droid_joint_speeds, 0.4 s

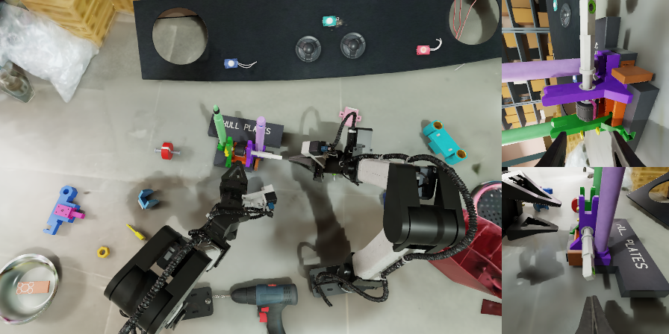R joints -13 107 41 1 -71 -66, 334 -142 68, 34 90 -29, 94 -34 4, 0. L joints -44 104 19 68 -26 83, 323 15 86, 92 -29 -26, -25 8 -97, 43. Camera 87 17 829, 30 -5 -95, -15 -99 0

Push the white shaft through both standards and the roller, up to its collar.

[0.00, 0.00, -0.01, 0.02, 0.00, 0.01, 1.00, 0.00, 0.00, 0.00, 0.00, 0.00, 0.00, 0.55]
